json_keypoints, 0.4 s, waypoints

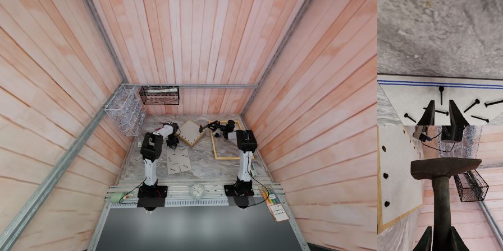R 491 -138 134, 24 97 1, 9 -3 100, 21. L 327 178 26, -19 -6 -98, 28 -96 1, 17. Camera -114 66 878, 63 -2 -77, -2 -100 1
{"right": {"points": [463.0, -254.9, 132.7, 489.5, -137.6, 113.3, 493.0, -138.9, 154.3]}, "left": {"points": [350.2, 185.2, 143.6, 332.1, 159.9, 26.2, 321.7, 195.2, 26.0]}}

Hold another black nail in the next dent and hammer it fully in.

{"right": {"points": [464.0, -255.5, 141.6, 493.2, -139.0, 132.6, 494.6, -139.6, 152.6]}, "left": {"points": [348.4, 185.2, 130.8, 328.5, 160.4, 13.5, 317.9, 196.6, 13.7]}}
